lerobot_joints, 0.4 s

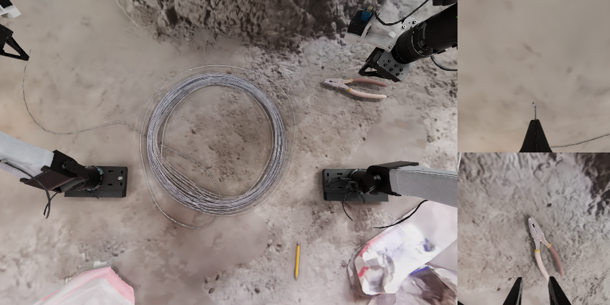R joints 10 83 68 -64 0 -49, 283 -350 152, 19 4 -98, 84 -52 14, 29. L joints 28 121 102 -73 1 42, 352 585 91, -4 -3 -100, -24 -97 4, 1. Camera 40 -25 559, 8 2 -100, 1 -100 -2
{"right_j1.pos": 9.9, "right_j2.pos": 83.0, "right_j3.pos": 67.6, "right_j4.pos": -63.6, "right_j5.pos": 0.2, "right_j6.pos": -48.8, "right_grip.pos": 31, "left_j1.pos": 28.2, "left_j2.pos": 121.3, "left_j3.pos": 101.6, "left_j4.pos": -73.0, "left_j5.pos": 0.7, "left_j6.pos": 41.5, "left_grip.pos": 1}

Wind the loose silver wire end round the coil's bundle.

{"right_j1.pos": 9.9, "right_j2.pos": 83.0, "right_j3.pos": 67.6, "right_j4.pos": -63.6, "right_j5.pos": 0.2, "right_j6.pos": -48.8, "right_grip.pos": 31, "left_j1.pos": 18.7, "left_j2.pos": 116.8, "left_j3.pos": 96.3, "left_j4.pos": -70.6, "left_j5.pos": 0.1, "left_j6.pos": 43.7, "left_grip.pos": 0}
